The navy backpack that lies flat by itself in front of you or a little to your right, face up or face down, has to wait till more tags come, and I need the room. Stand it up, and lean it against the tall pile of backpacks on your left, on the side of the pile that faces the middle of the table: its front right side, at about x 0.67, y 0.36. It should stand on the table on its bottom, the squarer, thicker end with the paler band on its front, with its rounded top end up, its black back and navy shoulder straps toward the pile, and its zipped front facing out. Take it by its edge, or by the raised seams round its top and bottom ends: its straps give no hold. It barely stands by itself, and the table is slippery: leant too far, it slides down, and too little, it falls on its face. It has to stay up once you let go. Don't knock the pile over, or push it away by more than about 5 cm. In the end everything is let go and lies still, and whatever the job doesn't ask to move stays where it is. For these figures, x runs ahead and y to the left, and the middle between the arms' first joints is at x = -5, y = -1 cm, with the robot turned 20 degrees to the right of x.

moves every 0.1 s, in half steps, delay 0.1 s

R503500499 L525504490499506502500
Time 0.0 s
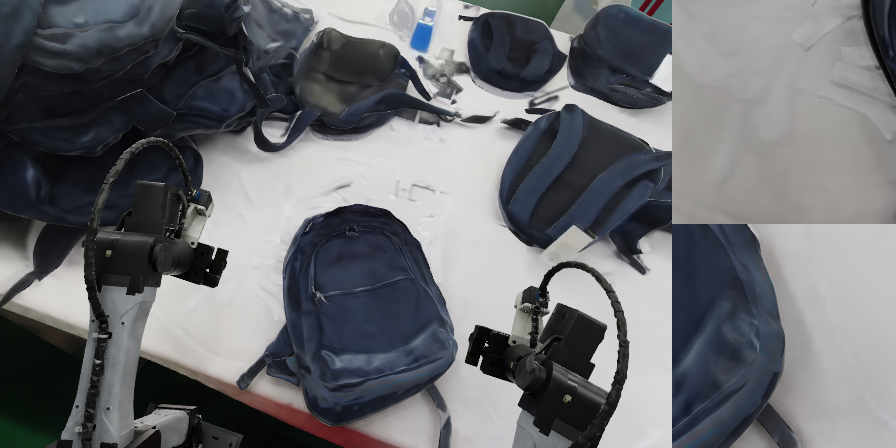C559 R580676300514587547596501470093 L449680339513590542596501470093

R506500496500502500500 L547506480496512503500
R509500495500504500500 L570512469496518505500
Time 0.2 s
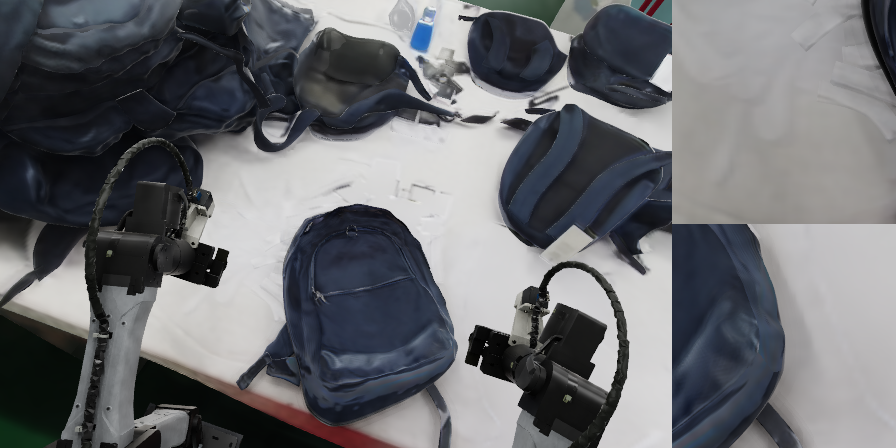C559 R580676300514587547596501470093 L452681338513590541594501467093

R512500493500506500500 L575510462496518505500
R515500492500508500500 L572512459496514505500
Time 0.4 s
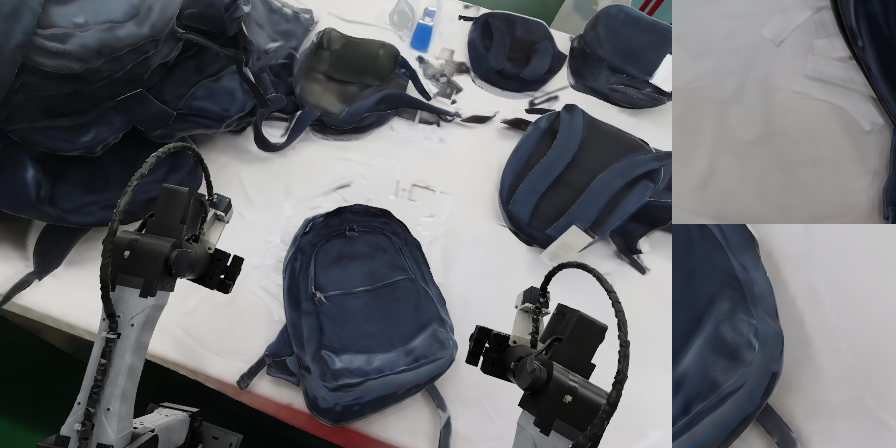C559 R580676299514587547595501469093 L460682335515591538592501460093

R514500493500506500500 L546506468499506502500
R515500492500506500500 L546506468499504502500
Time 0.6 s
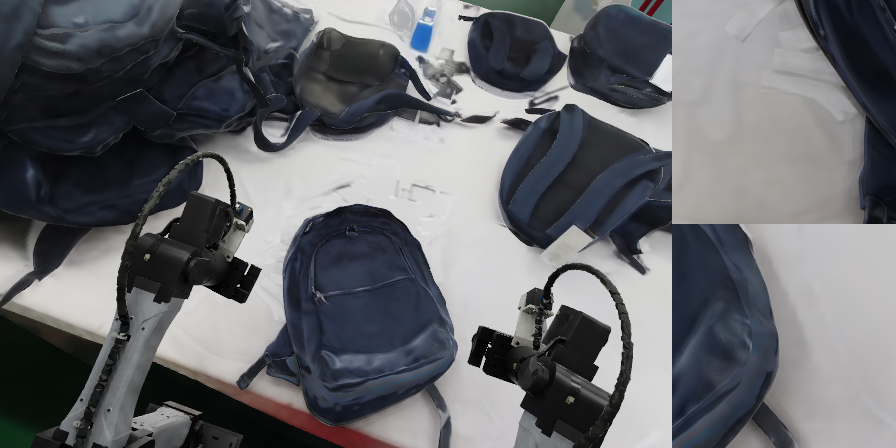C559 R582676299515587546595501468093 L466683332517592535589501454093

R518500491500508500500 L550508468501506503500
R521500488500510500500 L568510463500512504500
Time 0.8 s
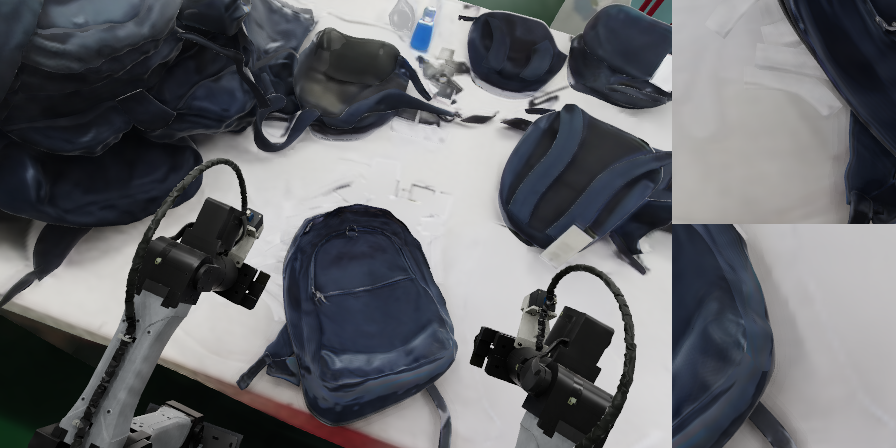C559 R583676298516587546594501466093 L470684330516592535588502452093

R515500492500508500500 L550506473499506502500
R518500491500508500500 L547508480501504503495
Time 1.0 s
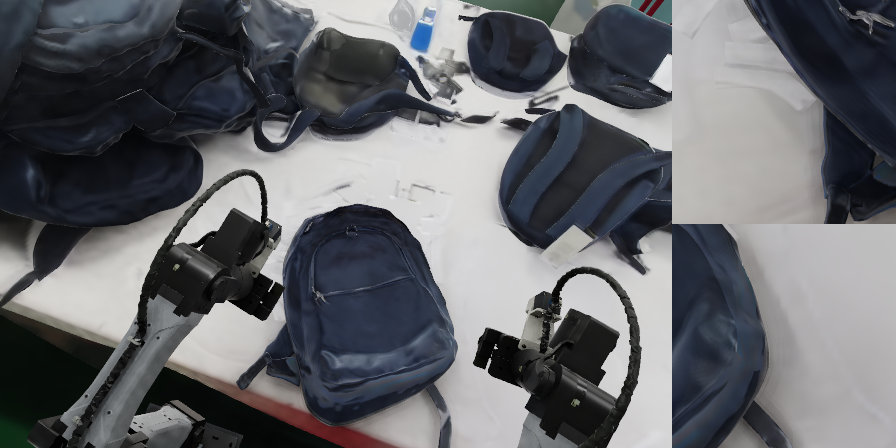C559 R584676297517587546593501464093 L477685326518593532584502446093

R519500487500510500500 L553514481499504502495
R525500485500512500500 L572520474498510504500
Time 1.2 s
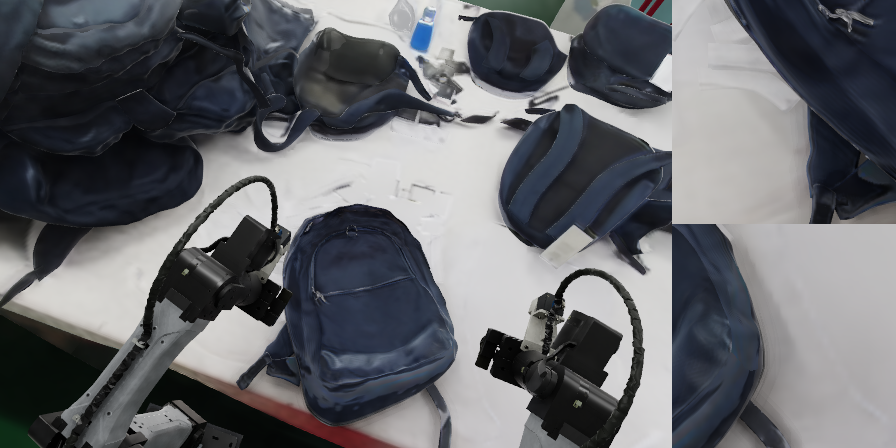C559 R585676297518587545593501462093 L480686324518593532583503445089

R518500489500508500500 L557518482499506502500
R517500488500508500500 L555518486499504502500
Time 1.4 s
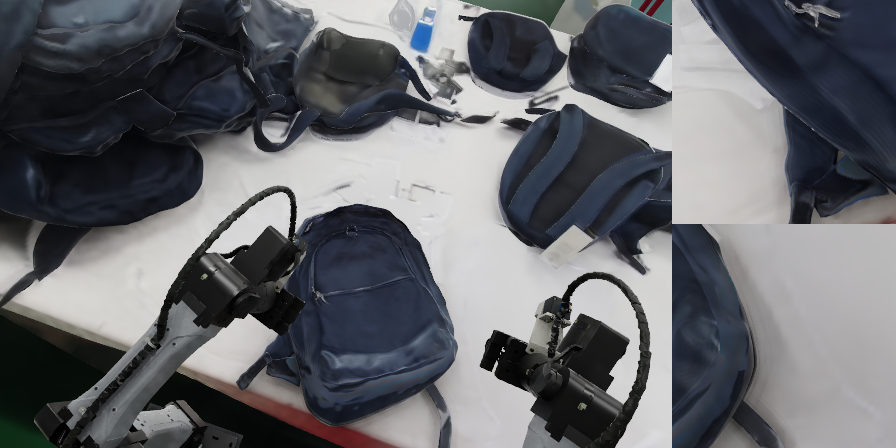C559 R587676296519587545591501460093 L486688321519594529580503440089

R519500487500510500500 L560518486501506503500
R523500484500512500500 L574520479501510503500
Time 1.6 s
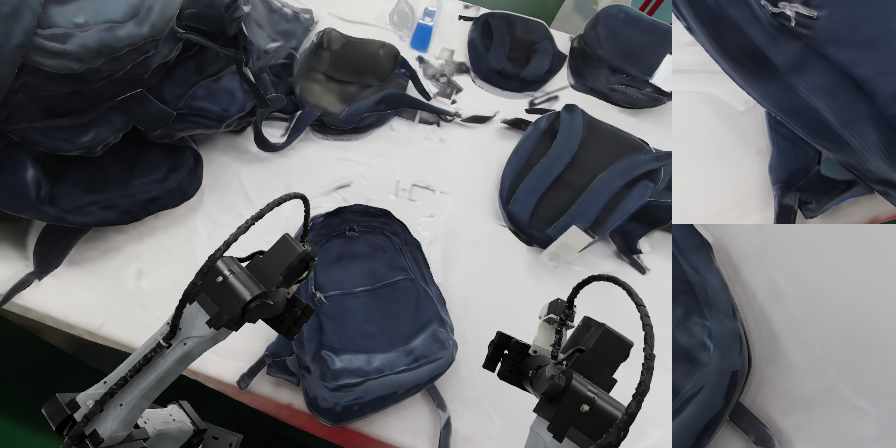C559 R588676295520587544591501458093 L489689319518594528579503439089

R517500488500508500500 L560516486501508503500
R517500488500508500500 L559514488500506500500
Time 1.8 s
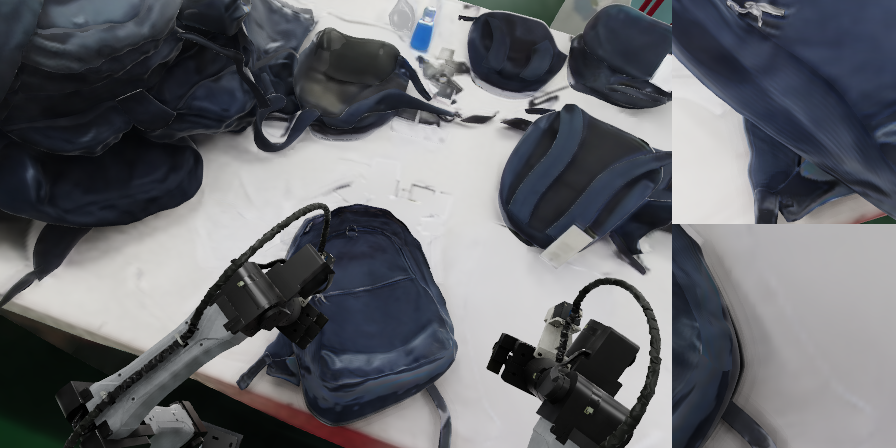C559 R590676294521587544589501455093 L496692316518595525575504434089

R517500488500508500500 L564512486503506499500
R520500485500510500500 L579514482503510499500
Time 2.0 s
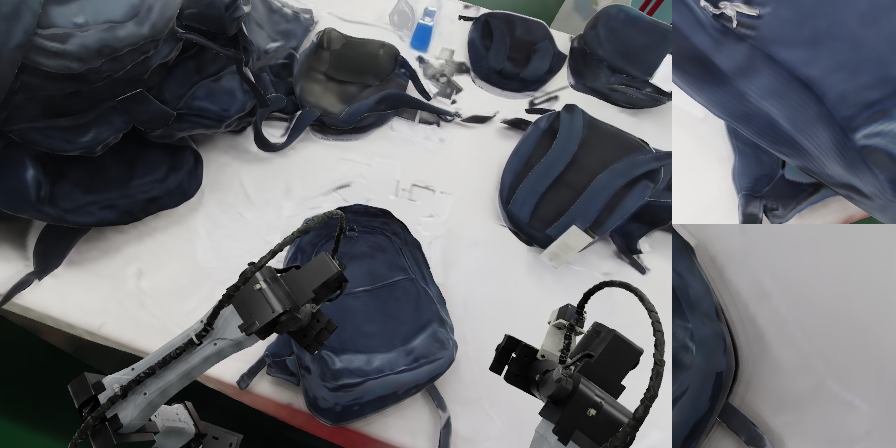C559 R591676293522587543589501453093 L499694315517596524574504433089

R514500489500508500500 L566508487504508497500
R513500491500506500500 L566506491502508496495
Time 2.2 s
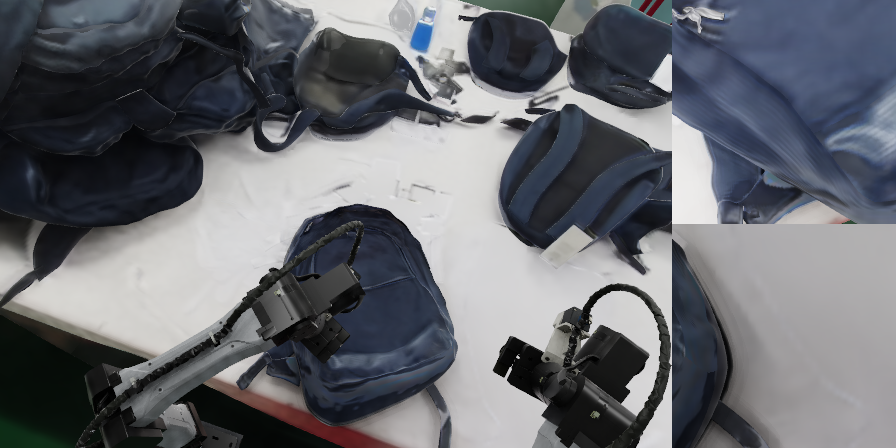C559 R593676292523587543587501451093 L506697312517596522570504429089

R513500491500506500500 L568508488502510496495
R515500487500508500500 L582512481501514498500
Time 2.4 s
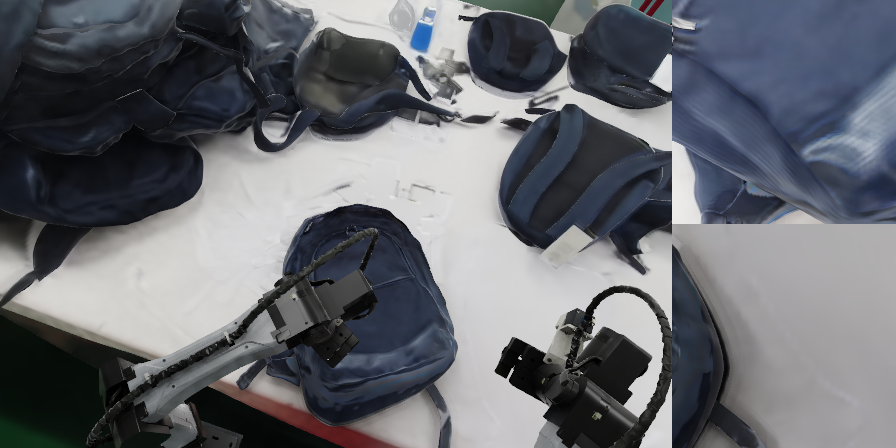C559 R593676291524587543587501450093 L509698311517596521569504428085

R511500492 L568510483502512496500
R507500494 L567514485501512498500
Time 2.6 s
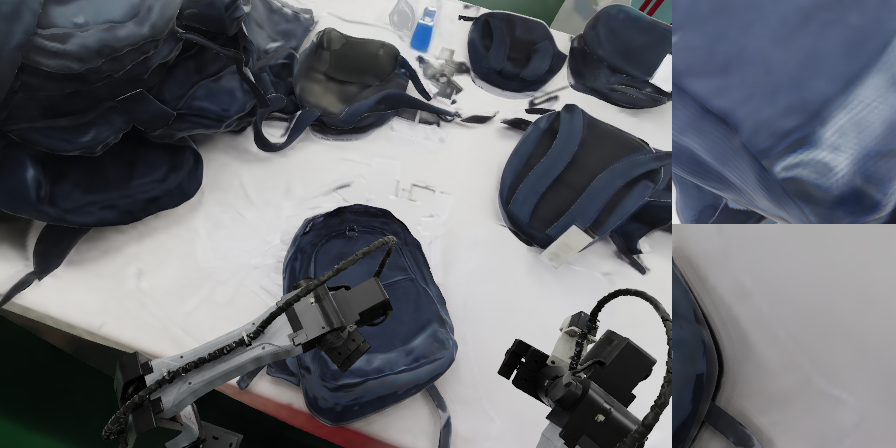C559 R594676291524587542586501449093 L516700308517597519564504424085

R507500494 L569516484499512497500
R508500493500504500500 L583522479499516497500
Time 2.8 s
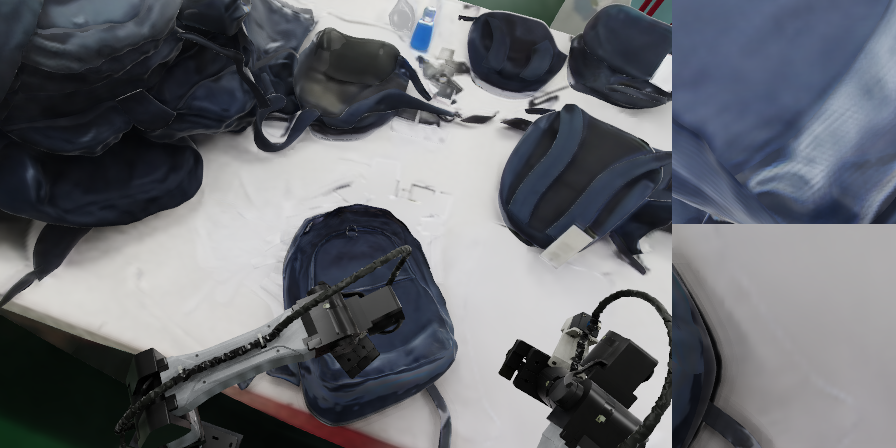C559 R595676290525587542586501448093 L519702308516597519563504422085

R507500494 L568518481499514497500
L564524481496518498500
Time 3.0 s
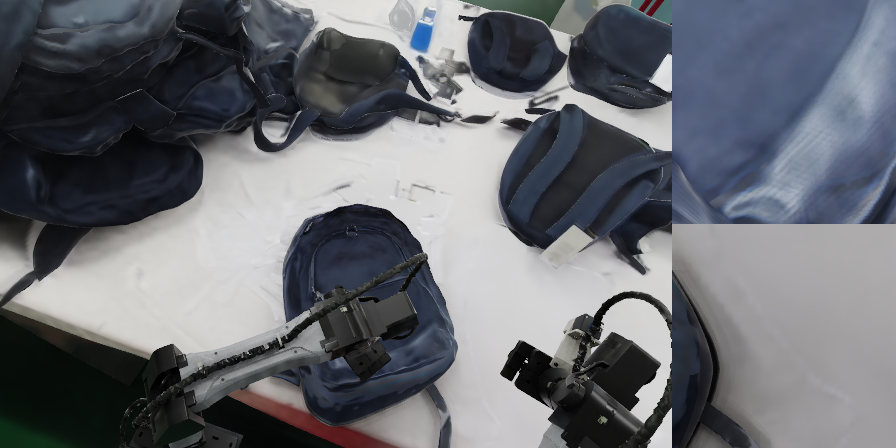C559 R595676290525587542585501448093 L525705305516597517559505419085

L566524482496520498500
L571526480495524497500
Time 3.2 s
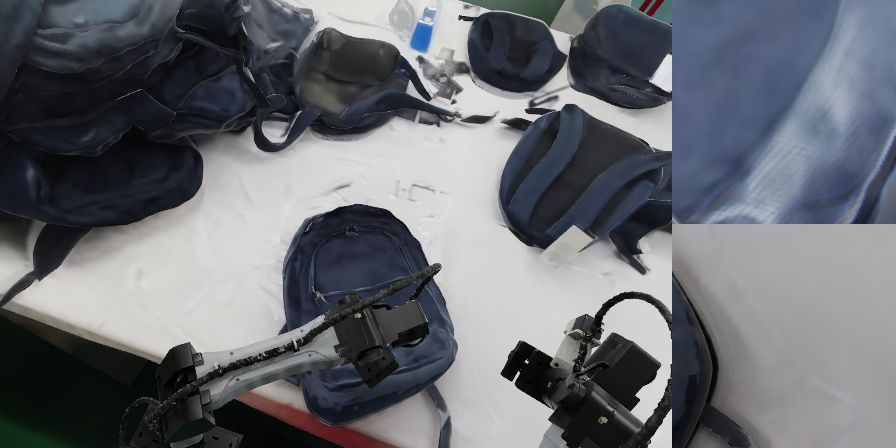C559 R595676290525587542585501447093 L528707305516597516557505418085

L565528480496524498500
L552528483495524497494
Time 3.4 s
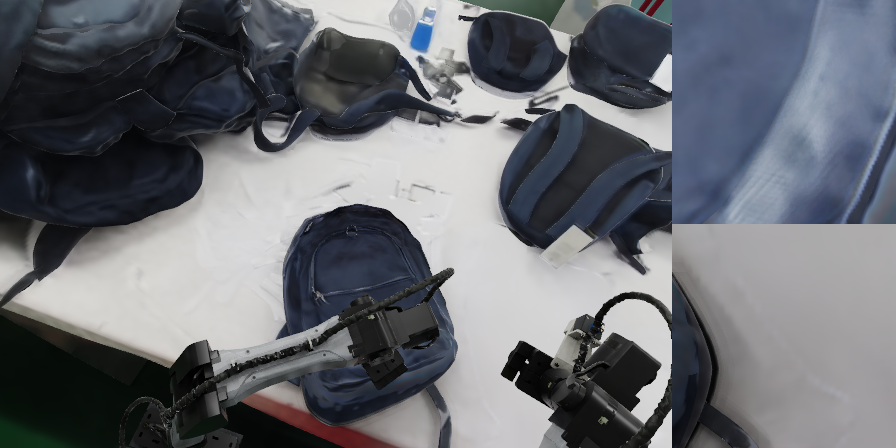C559 R595676290525587542585501447093 L533711303515598514552504415085

L541522488495522497494
L536518493495520497500
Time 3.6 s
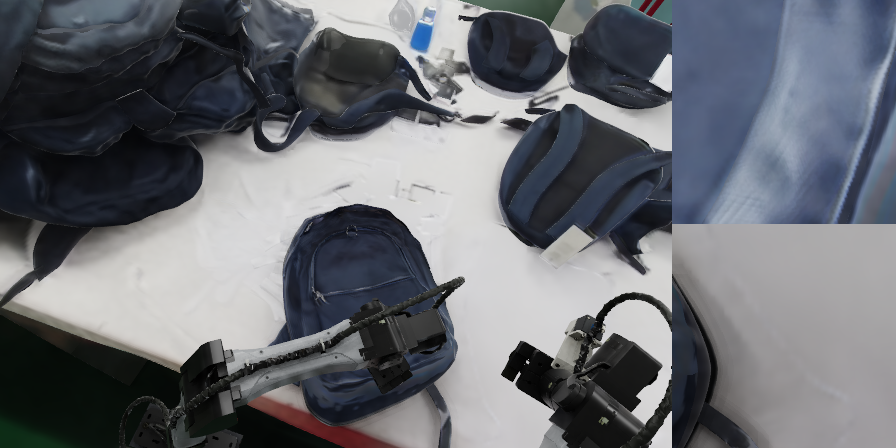C559 R595676290525587542585501447093 L535713302515598512548503412080

L534516494497518496500
L529512494497516496500
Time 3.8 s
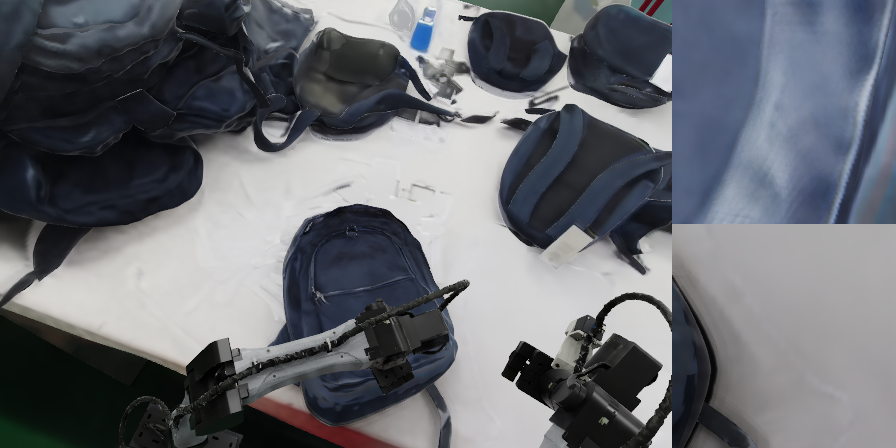C559 R595676290525587542585501447093 L537715302515598510545503411080

L526510492497516496500
L526510492496516498500
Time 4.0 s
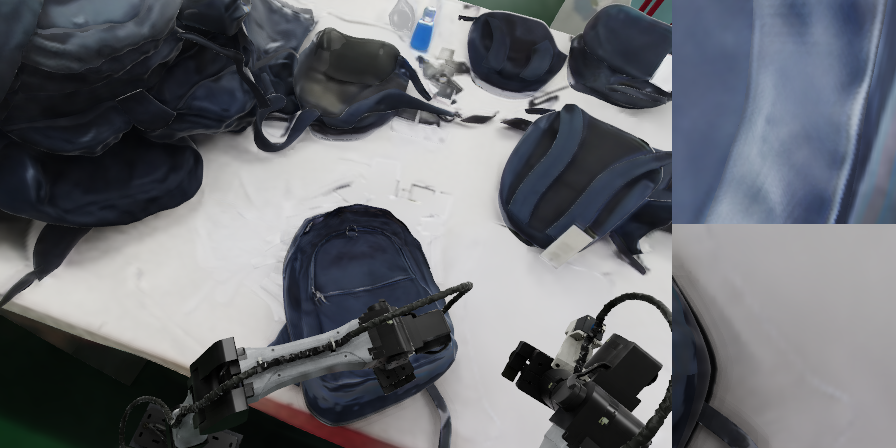C559 R595676290525587542585501447093 L538716302515598510543502410080

L526512492496514498500
L526512492496514498500
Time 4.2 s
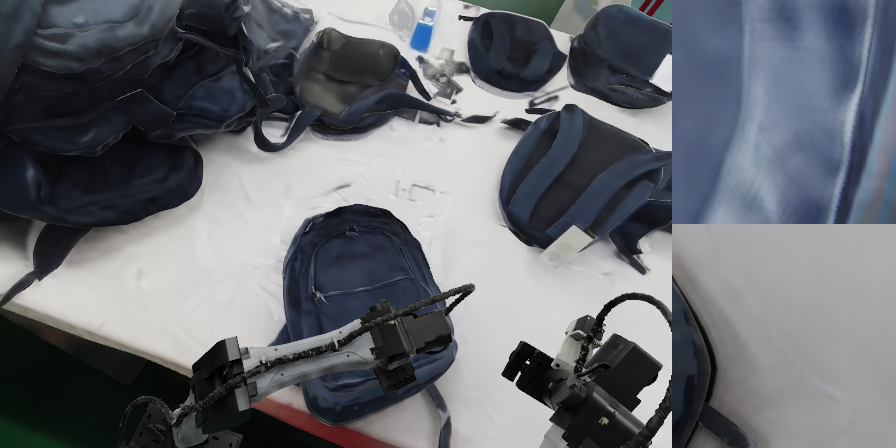C559 R595676290525587542585501447093 L539718302515599509540502408080

L519508491497512496500
L519502493497510496500
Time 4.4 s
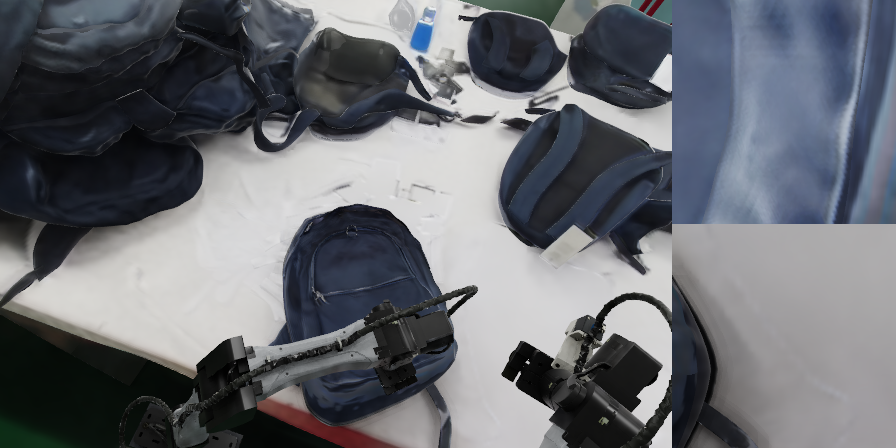C559 R595676290525587542585501447093 L539719301514599508538502408080

L516498494497508496500
L511498494499506497500
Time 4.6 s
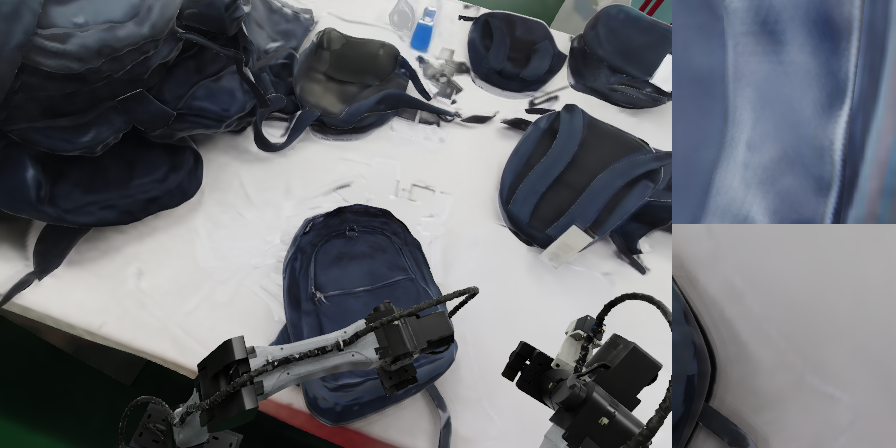C559 R595676290525587542585501447093 L540719301515599508538501407080

L511498494
L511498494
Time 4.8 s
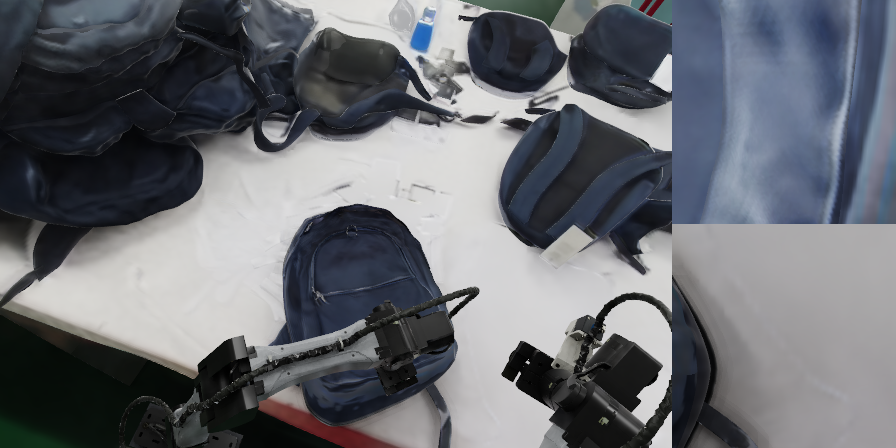C559 R595676290525587542585501447093 L540719301515599508537501407080

L511498496
L508498497
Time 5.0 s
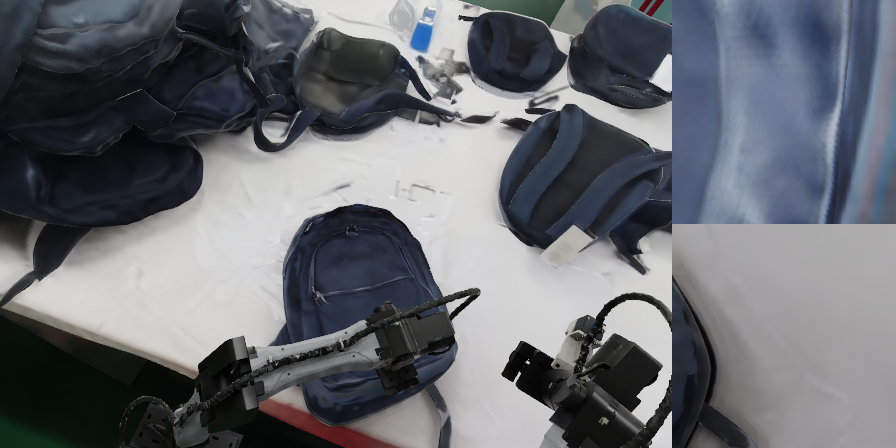C559 R595676290525587542585501447093 L541719301516598507536501407080

L504498500
hold
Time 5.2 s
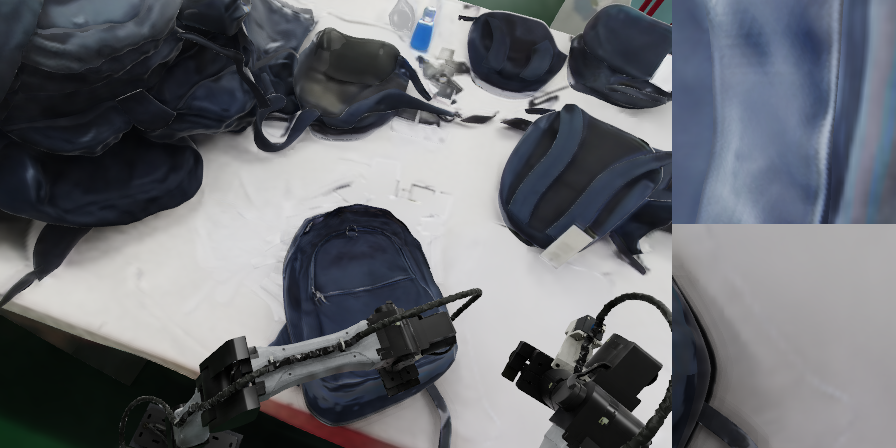C559 R596676290525587542585501447093 L541719301516598507535501407080

hold
hold
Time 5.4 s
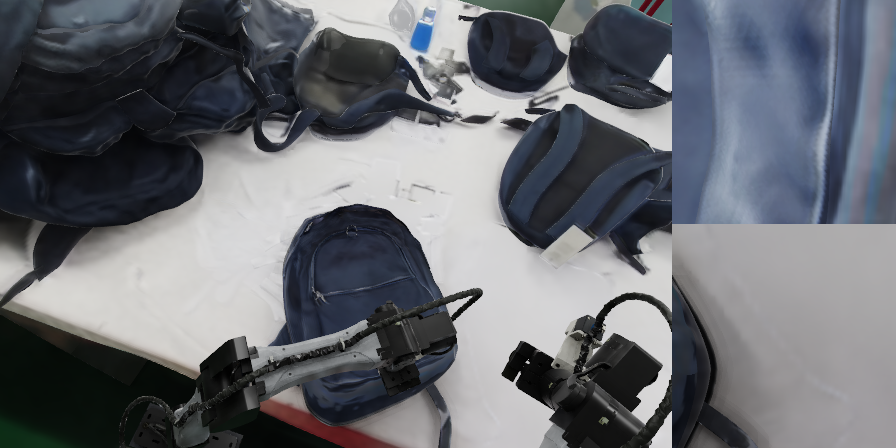C559 R596676290525587542585501447093 L541718301517598507535501406080

hold
L503522499
L507542499
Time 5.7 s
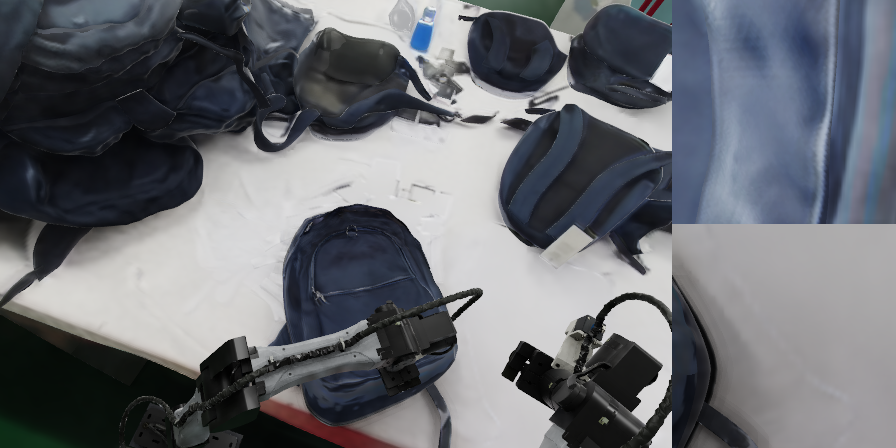C559 R596676290525587542585501447093 L542718301517598507535501406080

L510558498
L507566499
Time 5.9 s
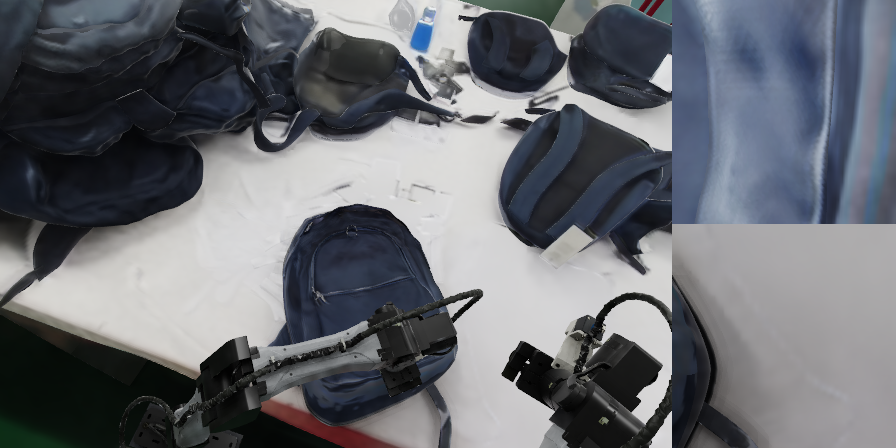C559 R596676290525587542585501447093 L543722301517598507535501406080

L508558502
L508546502
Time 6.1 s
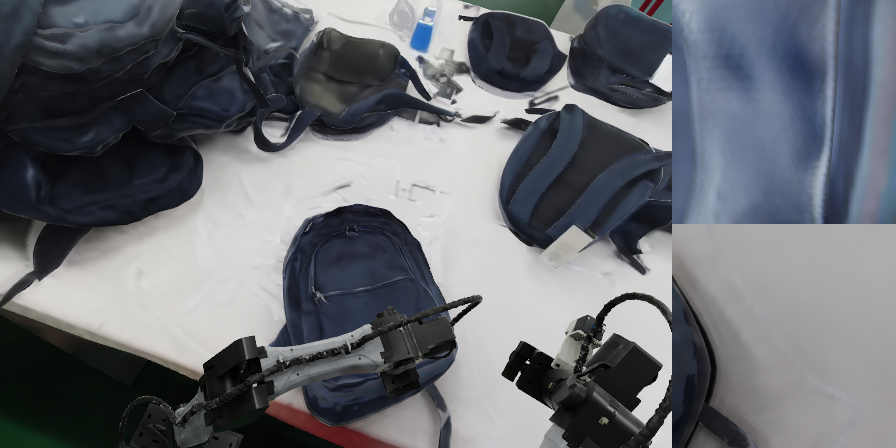C559 R596676290525587542585501447093 L543726301516598507535501406080

L505536503
L502532501
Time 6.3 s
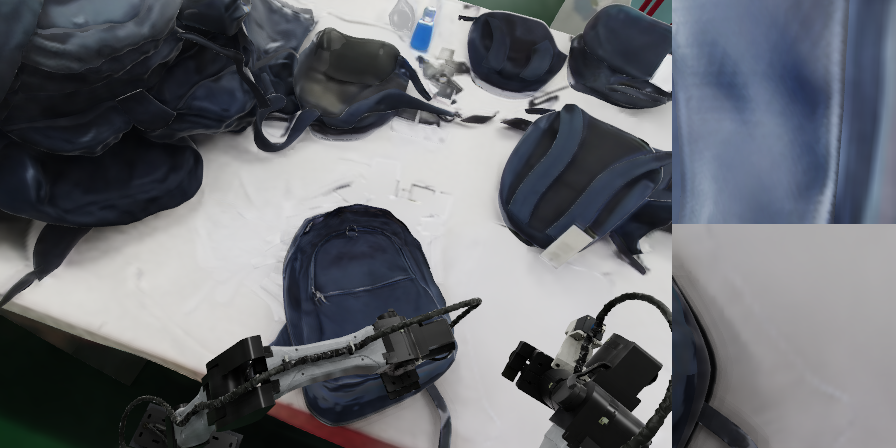C559 R596676290525587542585501447093 L544728301517598507535501406080

L498532499
L496532498
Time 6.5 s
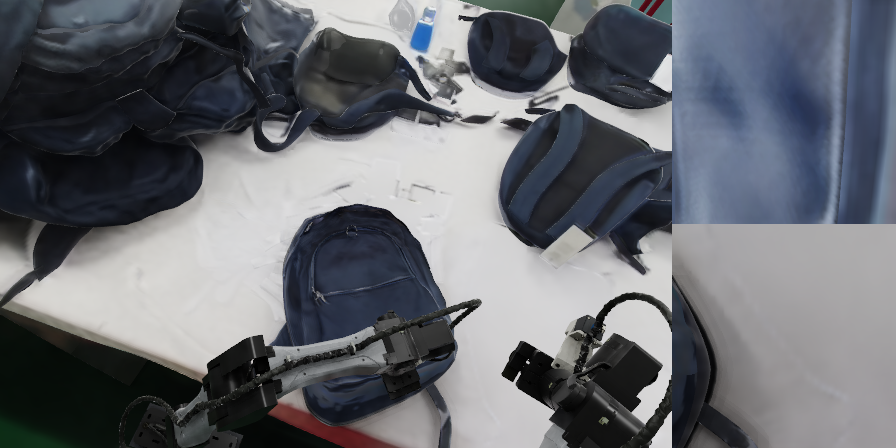C559 R596676290525587542585501447093 L545730301518598507535500406080

L496532500
L496532500
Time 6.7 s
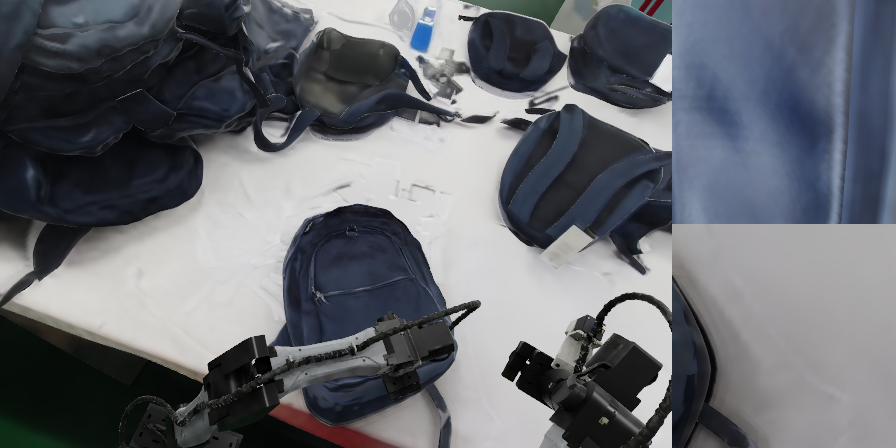C559 R595676290525587542585501447093 L545731301518598507535500406080

L494526499498498504460
L492520498498498504460
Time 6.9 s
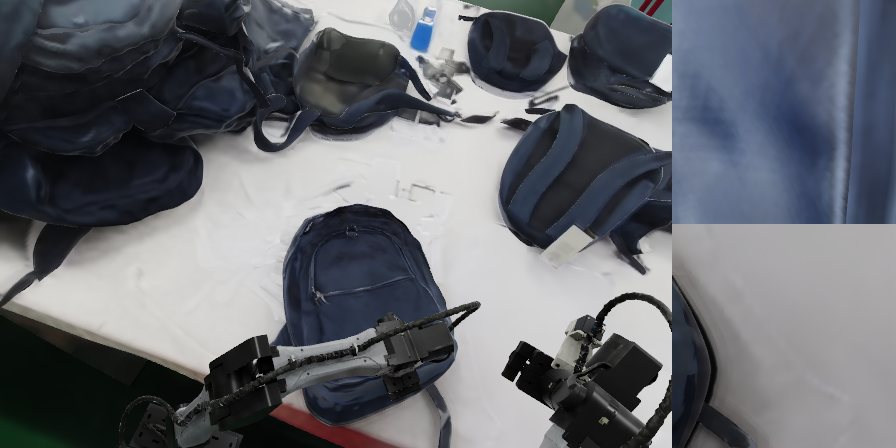C559 R595676290525587542585501447093 L546732301518598507535500406062

L492516498498498504460
L489514499498498504460
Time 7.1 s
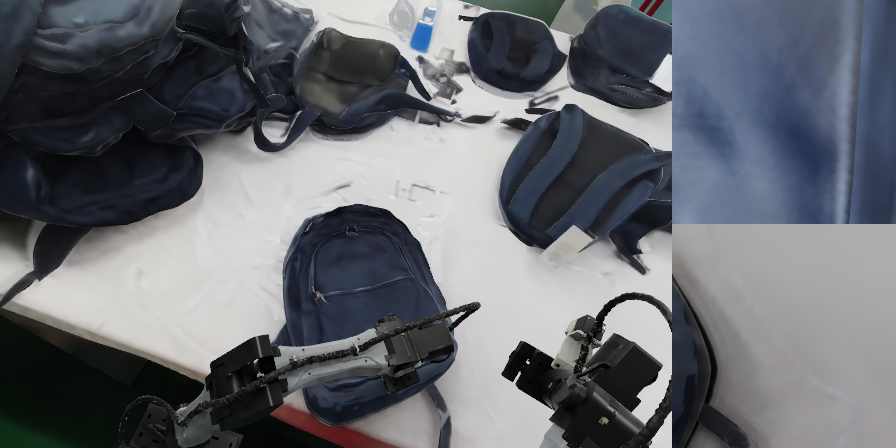C559 R595676290525587542585501447093 L546733301518598507535500406033

L489516499498498504467
L488514501500496504490
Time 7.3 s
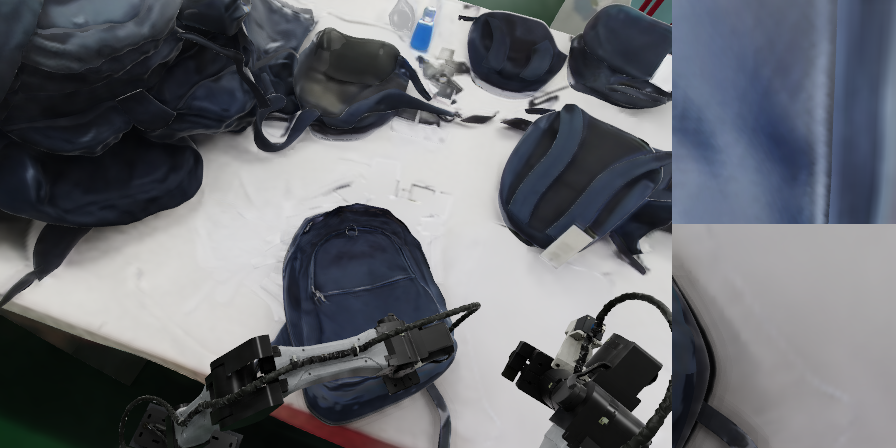C559 R595676290525587542585501447093 L546733300519598506534499406010

L488512501500496504491
L488512501500498504491
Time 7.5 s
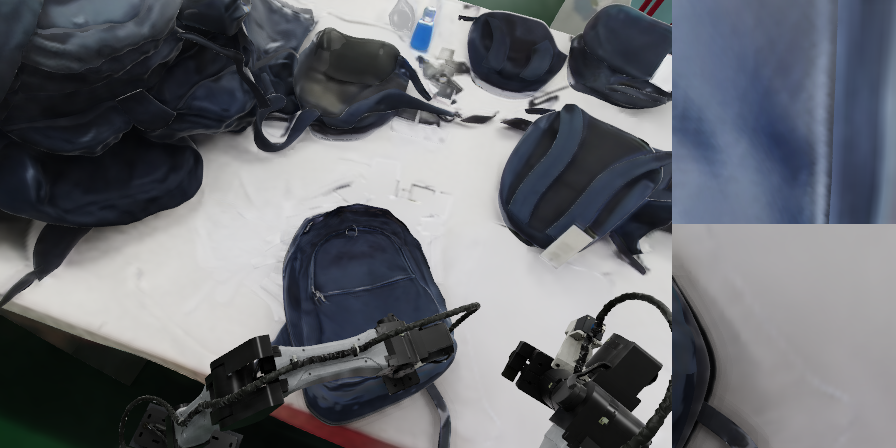C559 R595676290525587542585501447093 L546733301519598506534499406010

L488512501
L488512501
L488512501
L488512501
L488512501
L488512501
L488512501
L488512501
L488512501
L488512501
L488512501
L488512501
L488512501
L478496510506496507491
L467480518509496509491
L438456537518492513491
L409430557528490515491
L390424574534488518491
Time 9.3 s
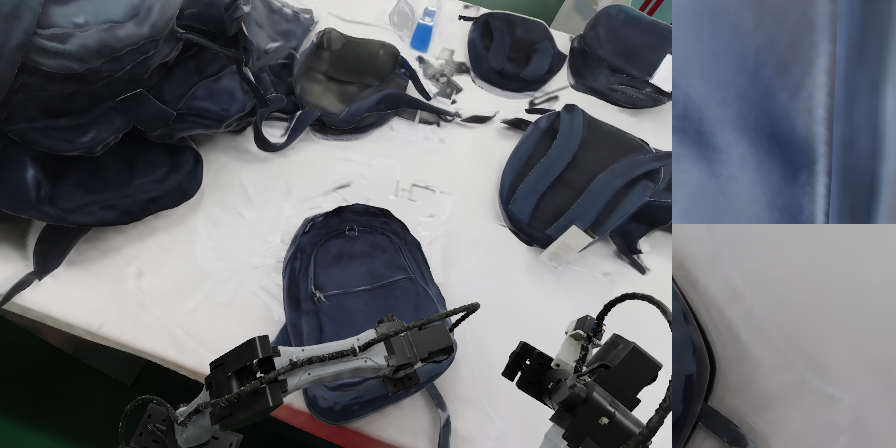C559 R595676290525587542585501447093 L544733301517598506534500406010

L379420589540486519491
L408426583541488512491
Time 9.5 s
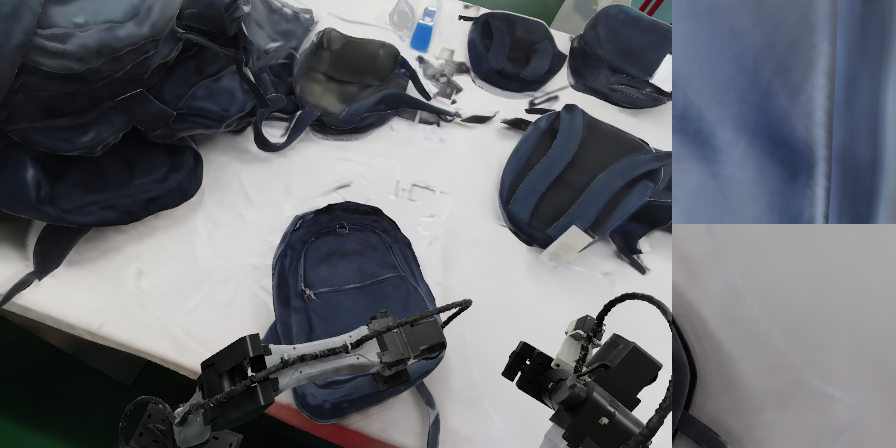C559 R595676290525587542585501447093 L535731303511599507537503407010

L423426585547492509491
L428428588548496505491
